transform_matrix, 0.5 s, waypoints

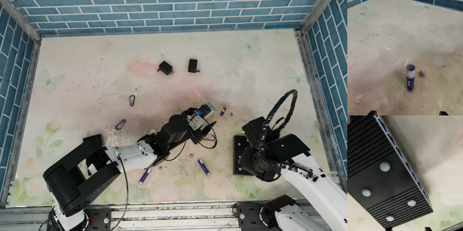R 146 -251 68, -1 0 -100, -58 -81 1, 27. L 314 -125 83, 53 -77 -36, -83 -57 0, 53. Camera 52 -13 828, 35 0 -94, -3 -100 -2
right matrix: 0.813 -0.582 -0.012 0.146 -0.582 -0.813 -0.002 -0.251 -0.008 0.008 -1.000 0.068; gripper: 0.027
left matrix: 0.205 -0.825 0.527 0.314 -0.298 -0.565 -0.769 -0.125 0.932 0.000 -0.362 0.083; gripper: 0.053

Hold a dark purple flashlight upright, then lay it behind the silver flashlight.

right matrix: 0.816 -0.579 -0.004 0.148 -0.579 -0.816 -0.002 -0.255 -0.002 0.004 -1.000 0.055
left matrix: 0.200 -0.825 0.529 0.324 -0.293 -0.565 -0.771 -0.143 0.935 0.000 -0.354 0.070; gripper: 0.044
